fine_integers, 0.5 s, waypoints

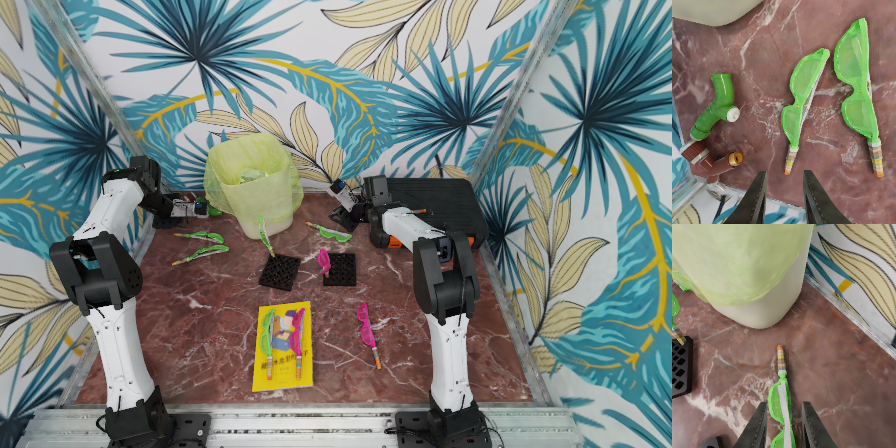R 543 -72 111, 43 71 -56, 85 -53 -1, 25. L 523 389 99, 28 -12 -95, -96 -4 -28, 29. Camera -33 -62 793, 62 -2 -79, -1 -100 1
54293,-7167,11059,-21263,-11720,-11226,2533,52262,38879,9935,-21439,20912,-4385,2943

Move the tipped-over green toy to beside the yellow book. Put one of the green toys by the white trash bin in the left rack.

54441,-7059,7225,-22582,-12438,-9359,2600,51898,40622,7796,-19163,22376,93,3048
